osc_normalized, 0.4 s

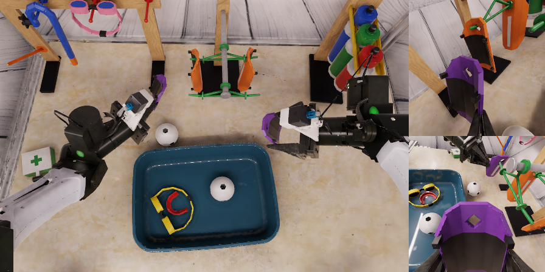R 369 -154 192, 16 86 -49, 99 -12 12, 63. L 453 130 142, 74 -61 -28, -67 -70 -24, 4. Camera 154 -4 754, 34 1 -94, 2 -100 0

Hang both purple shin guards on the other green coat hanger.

[0.203, -0.137, -0.082, 0.196, 0.030, -0.140, -0.07, -0.109, -0.201, 0.024, -0.192, 0.046, -0.091, 1.00]
